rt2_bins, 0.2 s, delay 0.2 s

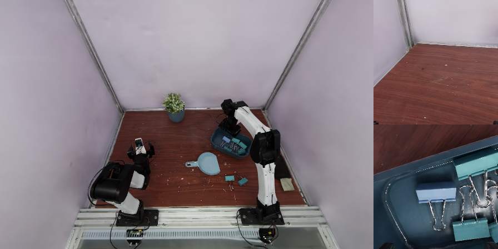R 440 -203 106, 9 -8 -99, -73 -68 -1, 68. L 354 333 119, 94 32 -12, 31 -95 -9, 87. Camera -122 53 874, 64 1 -77, -1 -100 -1

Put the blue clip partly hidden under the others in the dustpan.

0 133 124 109 127 129 132 56 128 128 128 128 128 128 0
